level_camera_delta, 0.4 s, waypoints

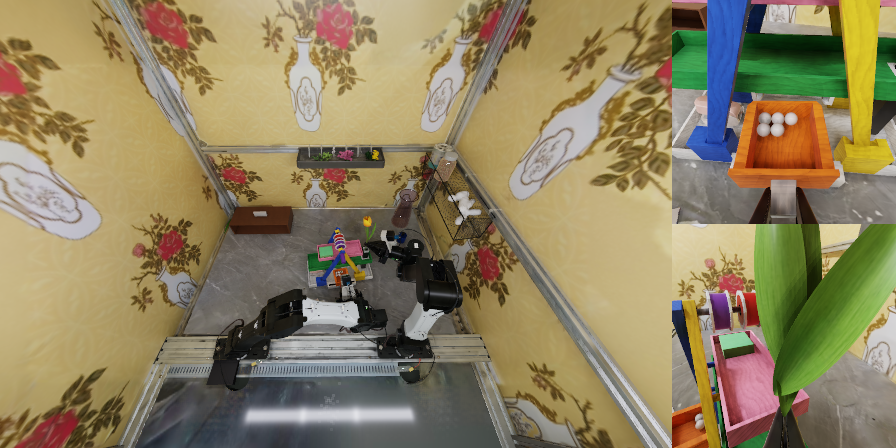R 129 691 477, -94 -3 33, 33 -2 94, 1. L 30 797 336, -20 43 88, 97 -1 23, 15. Camera 893, 0 76 65, 100 1 0

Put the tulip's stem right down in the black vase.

R500511500504500499499 L500500500500500500485
